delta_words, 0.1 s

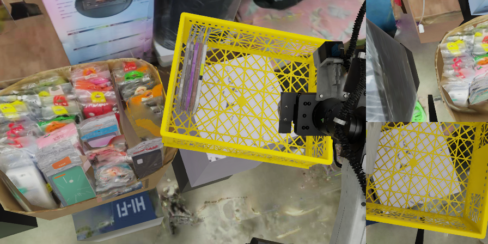R 274 625 232, 0 88 47, 100 -1 2, 94. L -444 627 212, -2 89 46, 100 -1 6, 94. Camera 928, 8 95 30, 100 -8 0

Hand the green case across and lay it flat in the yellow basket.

L right 10 down 8 cw 2 tipright 1 close 40
